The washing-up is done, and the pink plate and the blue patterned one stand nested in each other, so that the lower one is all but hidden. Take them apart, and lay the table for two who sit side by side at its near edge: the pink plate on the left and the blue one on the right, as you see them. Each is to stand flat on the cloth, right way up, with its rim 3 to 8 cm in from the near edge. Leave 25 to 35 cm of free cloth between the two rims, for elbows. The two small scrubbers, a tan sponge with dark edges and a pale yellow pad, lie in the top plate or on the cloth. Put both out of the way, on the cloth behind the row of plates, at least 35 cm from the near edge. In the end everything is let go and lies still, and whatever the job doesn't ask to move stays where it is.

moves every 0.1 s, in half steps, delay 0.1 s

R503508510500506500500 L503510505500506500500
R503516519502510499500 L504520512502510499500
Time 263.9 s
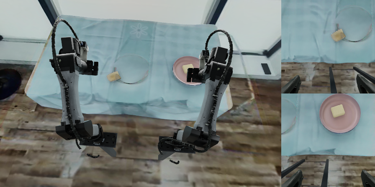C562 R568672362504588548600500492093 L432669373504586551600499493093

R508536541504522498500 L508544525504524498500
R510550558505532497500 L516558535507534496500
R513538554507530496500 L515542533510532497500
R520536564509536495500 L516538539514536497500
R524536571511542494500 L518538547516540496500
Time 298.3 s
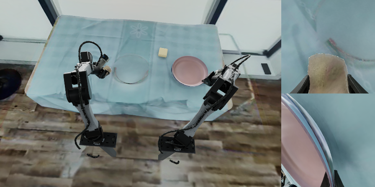C562 R605738396461583540557556440009 L440733417543576549575500434063

R457430491514502509493 L508470563504476495500
R448432491516502510493 L505490574504470495500
R441434490517502511493 L505494588506466495500
R436438490517504511493 L508488597511464494500
R437442492519504510493 L506478607513462495500
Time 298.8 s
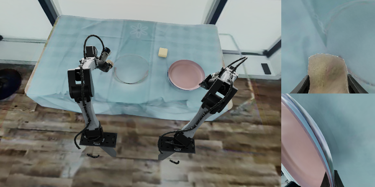C562 R597736387461585536559553440009 L444732428537576554584498445063

R442444497521506509493 L502472607516464496500
R444450497518508509493 L502474607516462496500
R443458498518508509493 L501476606516460496500
R448464500518508509493 L501478601514462497500
R454472503515506508493 L502478603514462497500
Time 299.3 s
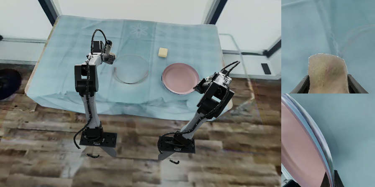C562 R586736380462585537560553440009 L447733446526573563593499463063

R463480506513506507493 L502478603513460495500
R468486508510506506493 L500478595513462495500
R475492508507506505493 L501490583512464496500
R481496512506506503493 L498498569507470496500
R489498513504506503493 L495502559507472496500
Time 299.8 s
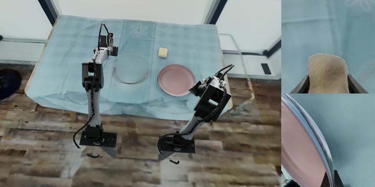C562 R580738378461583539559555441009 L450733463515569571598499481063

R494496510503506501493 L492498540505480497500
R499494512 L492502527504484498500
R501494511 L492502524504490500500
R502494512 L495500525506492499500
R502496512 L498502522506494499500
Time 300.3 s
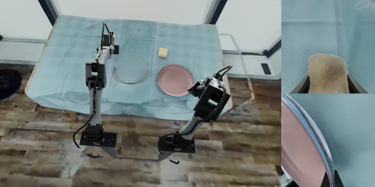C562 R578739378460583540558556440009 L450738469509569572599498490063

R502496512 L499500519507494501500
R504496512 L499492519507496501500
R504494512 L499488521509496500500
R504494512 L499486523511496499500
R504494512 L498488522511496499500
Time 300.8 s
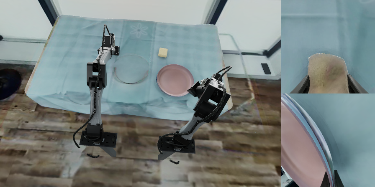C562 R578739378460583540557556441009 L450742470508570571600497491063

R504494512 L498486522511496499500
R504494512 L498480522512498501500
R504494512 L497478520512498501500
R506494511 L497478520510498502500
R505494509 L497478520510498502500
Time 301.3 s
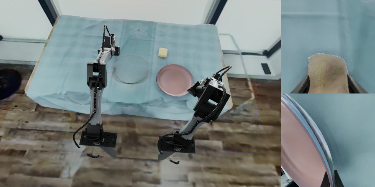C562 R578739378460583540557556441009 L450743470508570571600497491063

R506494508 L499478519510498502500
R506494508 L498478517509498500500
R508494507 L498478517509498500500
R508494507 L498478517509498500500
R508494507 L498478517509498500500
R508494507 L498478517509498500500
R508494507 L497480515509498500500
R508494507 L498480513507498501500
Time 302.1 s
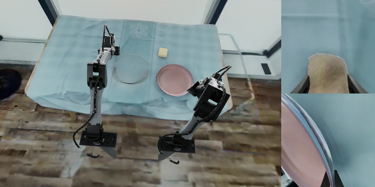C562 R577739379460583540557556440009 L450742471508569572600497492063

R507494505 L498486510507498501500
R508494507 L497486508505498502500
R505494506 L497488508
R505494506 L499488507
R505494506 L499488507
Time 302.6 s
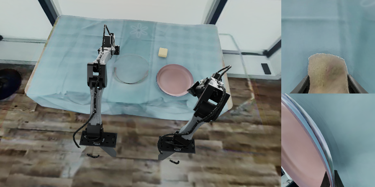C562 R577739379461583540557556440009 L450742472507568573600498492063

R505494506 L499490507
R506494508 L499488507
R505494506 L499488507
R505494506 L501490506
R505494504 L501492506
R505494504 L501492506
R505494504 L501492506
R505494504 L500492504
R505494504 L500494504
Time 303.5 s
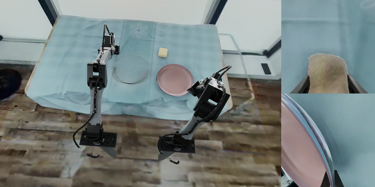C562 R578739379461583540557556440009 L450741472507568573600498492063

R505494504 L500494504
R505494504 L500494504
R504496503501500497535 L500496504502500499527
R504496503501500497535 L499496503502500499527
R498494501500500500525 L501498502502500499516
R489498492497498506500
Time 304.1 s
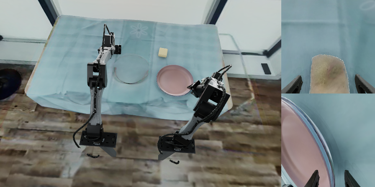C562 R580739381466584543560555441042 L450740473507567574600498492088

R482502487494498510500
R481502485493498513500
R480500483493498513500 L500498500
R479498482493498513500 L499496498
R480488479491498514500 L499478494
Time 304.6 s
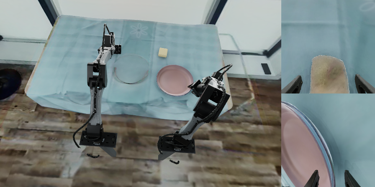C562 R581738381467584544560554442042 L450740473507566574600498492089

R478478475491498514500 L498462488
R477454474491498514500 L500430470
R475438470491496514500 L503400453497500499500
R477434474490490514487 L520384440495500496495
R479442477488486515486 L537378438496500493495
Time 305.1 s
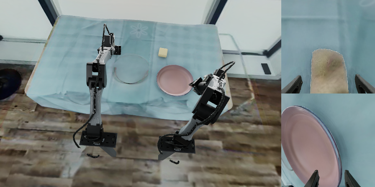C562 R582730382469583546562555443040 L450738469507569572600498492088

R475464474487484518492 L541404440494500492500
R475486477484478522488 L551444433486500491495
R474504480482474523488 L553474425479500491500
R477512490482468525493 L556484417475500491500
R474522484482474525500 L540478434482498491500
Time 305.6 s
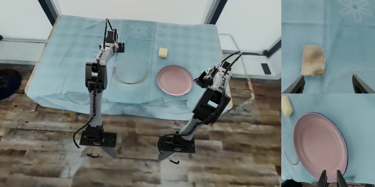C562 R584719385467583544569553451018 L460725460512572569599492491080

R473522483483472527491 L541464436484498490500
R472520485483470527491 L544460432484498490500
R477514494485466528500 L554460422480500488500
R474518489487472527500 L538464435484498490500
R471518483485472528494 L545466431484500490495
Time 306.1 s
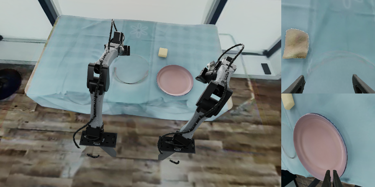C562 R587718390460584538576553462007 L471724450515578561599487492080

R469518480483472529494 L548470428481500490495
R475514491483470529500 L554470418478500489495
R471518483483478529500 L541468431484500490500
R466520475482482530500 L544466429483500489494
R462518470482484530500 L547468426482498487495
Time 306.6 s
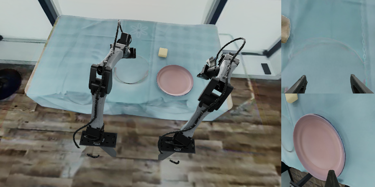C562 R589718394455584531581553474000 L482722440520583553598481492072

R468514478483486529500 L554468418477498487500
R468518478483490527500 L536470431481498490500
R465520476481494528500 L544468428481500490500
R463522472481496528500 L545464427483500489500
R466522473483498527500 L555460419480500488500
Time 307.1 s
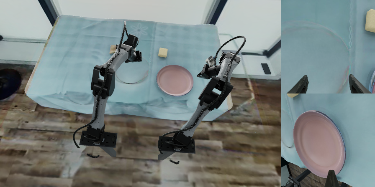C562 R589717394453584528582553479000 L492722430524587543597475495069

R466522475483498527500 L538458435486500490500
R467522476483498527500 L543458430483500489495
R467522476483498527500 L544458429482498487495
R467522476483498527500 L552454423481498485495
R467522476483500527500 L537450440487498489500
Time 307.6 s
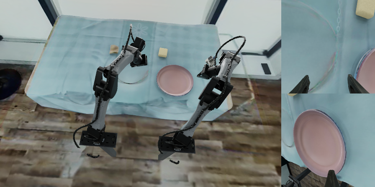C562 R589717393452584527582553479000 L503722420529590533595470497064

R467520476484500526500 L544446437486500487494
R467520476484500526500 L547446435486498487495
R467520476484500526500 L554446427481498485500
R467520476484500526500 L538450439485498488500
R467520476483500527500 L537450440485500488500
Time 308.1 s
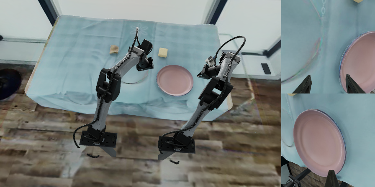C562 R589717393452583527582554479000 L514720410534591525594465500058

R470522477483500524500 L529458444486498490500
R475518479485500519500 L526460446486498491500
R479508482490500514500 L522460452489498492500
R481506481490500514500 L522460455489500492500
R481506481490500514500 L515460463492500493500
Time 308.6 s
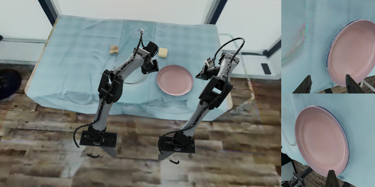C562 R587719393448581525579557478000 L521718402538591518592461503058

R481506481489500513500 L508462469492500493500
R482506482489500513500 L505466470493500495500
R484508481489500513500 L505466470493500495500
R484508481489500513500 L507468469494500497500
R484508481489500513500 L508468469494500497500
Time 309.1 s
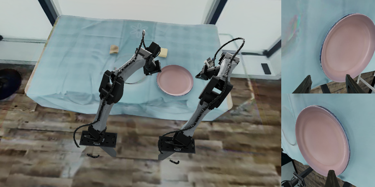C562 R587719393447581525579558478000 L525717399541590516591458505058

R484506481490500512500 L503470471494500497500
R484508481490500512500 L499472476495500496500
R484508481490500512500 L494474480
R484506481490500512500 L492474484
R485506483490500512500 L492474484
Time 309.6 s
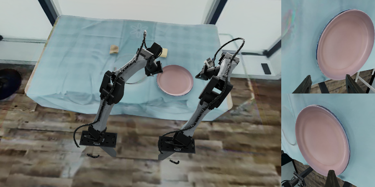C562 R587719393447581525578558478000 L527716397541590514590457506058

R485506483490500512500 L492474484
R485506483490500512500 L492474484
R485506483490500512500 L492474484
R485506483490500512500 L490474485
R485506485492500511500 L491480487
R489508488493500508500 L493492490
R494506492494500505500 L494504492
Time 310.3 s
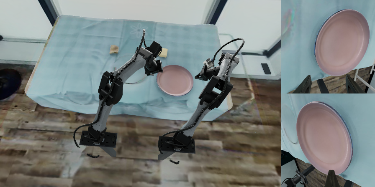C562 R585719391445580523577560477000 L526712396543589515589455505058

R496506493 L495510494
R497504495 L493510495
L493508495
L495508494
L495508494
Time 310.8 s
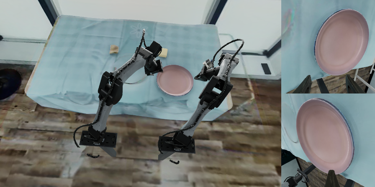C562 R584720391443580522576561476000 L526712396544589515589455505058

L495508496
L494508497
L494508497
L495508496
L495508496
L495508496
L495508496
L495508496
L495508496
L496508497
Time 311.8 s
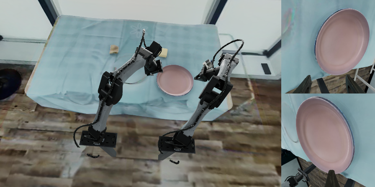C562 R584720390443579521575561475000 L526712396543589514590456505058

L496506497
hold
L497504499
hold
hold
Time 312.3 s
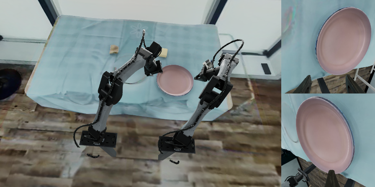C562 R584720390443579521575561475000 L526713395542590513590457506058

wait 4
R500512500 L503508501
R499524498 L504518500
R495546496 L508542503
R494566492 L513558507
R495570496 L517564511504500498500
R502564504505500497500 L521562514
R506562511506500495500 L523550518
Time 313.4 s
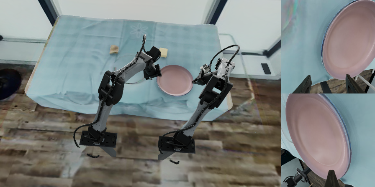C562 R583729388441579519574562474000 L525722394541590511591458507058

R506566511506500495500 L519546515
R507572505 L516536514
R506568503 L512536510
R510560502 L508536507
R516564496498498492500 L505536504
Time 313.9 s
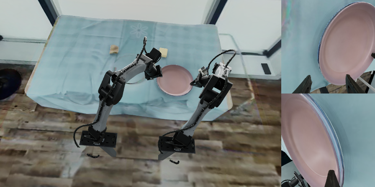C562 R582737390440576523573564476000 L527724396544589514589455505058

R520568492495498491500 L505538504496500505500
R524568490494498489500 L504538503496500505500
R528570485493500486500 L504538503496500505500
R530568484492498484500 L504534503496500505500
R529570483492498484500 L504534503
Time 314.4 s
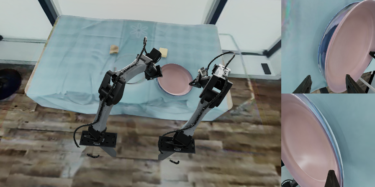C562 R582739391437573525570568477000 L527724396544589514589455505058

R531574482491498482500 L504532503
R533576481491498482500 L504534503
R533576481490498480500 L504534503
R535578480490496480500 L504534503
R535578480489496479500 L504532503
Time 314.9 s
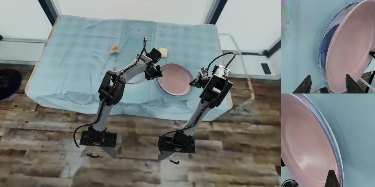C562 R582739391436572526568570478000 L527724396544589514589455505058

R535578480489496479500 L504534503
R535578480488496477500 L505528504
R535578480486496478500 L505516504
R536578479486496478500 L505512504
R535578480486496478500 L505512504
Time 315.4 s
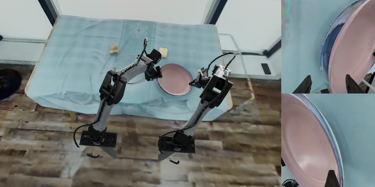C562 R581739391435571527568570478000 L527727395543590513590457506058

R536578479488496477500 L505512504
R536578479488496477500 L505512504
R536578479488496477500 L505512504
R536578479487496475500 L505510504
R536578479485496476500 L505504504
R536578479486496478500 L505498504
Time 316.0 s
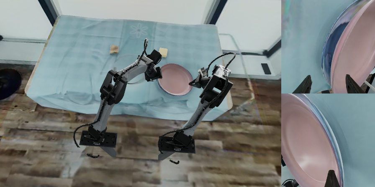C562 R581739392435571527567570478000 L527729395542590512590458506058

R536578479488496477500 L503494505
R536578479487496475500 L503494505
R536578479487496475500 L503494505
R536578479487496475500 L503494505
R536578479487496475500 L503494505
R536578479487496475500 L502498504
R536578479487496475500
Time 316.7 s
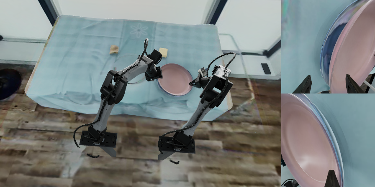C562 R581739392435571527567571478000 L528728396542590512590457506058

R536578479487496475500
R536578479487496475500
R536578479487496475500 L502498499501500502460
R536578479487496475500 L505496497499498503460
R536578479487496475500 L506496495498498505460
R536578479487496475500 L505496493495498507481
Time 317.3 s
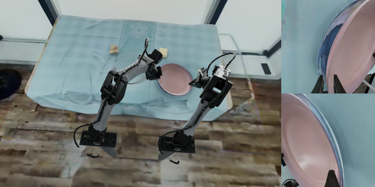C562 R581739392435571527567571478000 L529727396542590513590457506012

R534562478485496476500 L500500491494500505494
R531546477485498476500 L501500488
R529516478485498476500 L501500488
R527486479485498476500 L501500488
R527466479487498475500 L501500488
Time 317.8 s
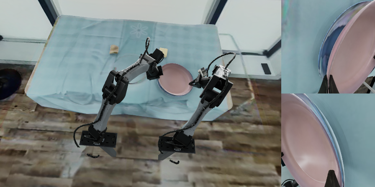C562 R582739391435572526568570478000 L529728397539591513591459508004

R524440481488498477519 L497494490
R519414484492502480519 L494488492498502496497
R517404485494502480514 L495484494497502495497
R531408482492508472526 L487472493496502488497
R540412472488516468526 L482460491496504484497
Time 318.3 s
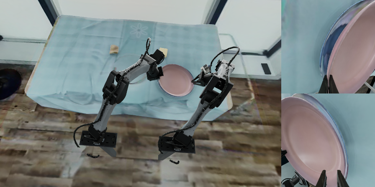C562 R585731390442578522574562476025 L529728395539591512591460508004

R552424466482522462525 L473444492496504475497
R560434464481524458512 L470420495499504469497
R554446470484522461507 L461406498502502465497
R545458474485518467500 L454402502507502465497
R529468478490514476500 L440416502508500469497
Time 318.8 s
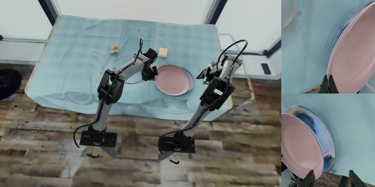C562 R594721387459589520581546464056 L521726394545589506588455513004

R519472485495510482500 L431432502508500473497
R512474489498508488500 L437444501510500477497
R509472491501506488500 L438452503510500481497
R507472492502504490500 L436454502513500482497
R507472492502504490500 L431454502513498482497
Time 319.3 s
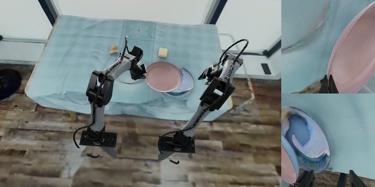C562 R596721386463591517582541460056 L505723394549587508585451519003

R508472494502504490500 L452454503513500482497
R508472494503504489500 L450454504514500484497
R508472494503504489500 L447458503514502484497
R508472494503504489500 L433462497512500485497
R508472494503504489500 L448460500512500485497
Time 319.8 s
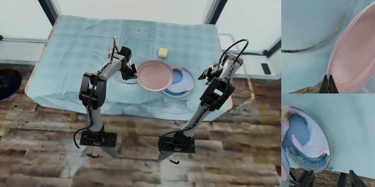C562 R596721386463591517582541460056 L491723395550586511583449523003

R506472495503504489500 L447462498510500486497
R506472495503504489500 L445464495510502486497
R506476495502504490500 L434466489510502486497
R504484495501504493500 L447466489509502486497
R504490495499502494500 L445466490510500488497
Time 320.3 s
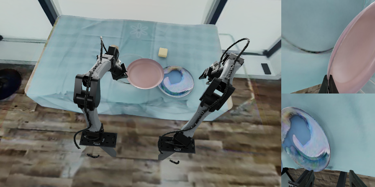C562 R596719385465592518583539460056 L476723396549586515581448527003

R504488498502502495500 L447468489510502488497
R504488498502502495500 L434470487509500486497
R504488498502502495500 L451470487509500486497
R504488498502502495500 L447470489510500488497
R504488498502502495500 L448470487510502488497
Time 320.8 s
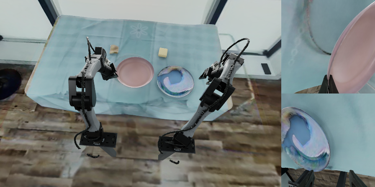C562 R596719385465592518583539459056 L461723397548586519580448532003

R503488496500502496500 L436472486509502486497
R504488498502502495500 L452472486509500486497
R504488498 L452474489508500489497
R504488498 L452478489507502487497
R504490498 L441482490507500487497
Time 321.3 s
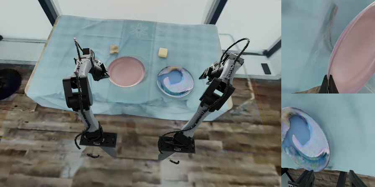C562 R596719385465592518583539459056 L447723397547586521578448534003

R504490498 L426488496507498487497
R504490498 L424494501508496489497
R502494499 L435496500508500489497
L438498498508500489497
L436498499508500489497
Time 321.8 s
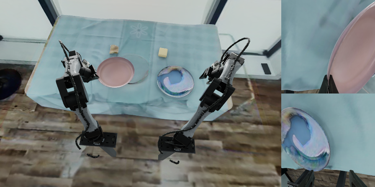C562 R597718385466592518583538460056 L429726396545586524576449539003

L437498501508498489497
L436500502507498487497
L436500502507498487497
L437500501508498489497
L445504499506496490497
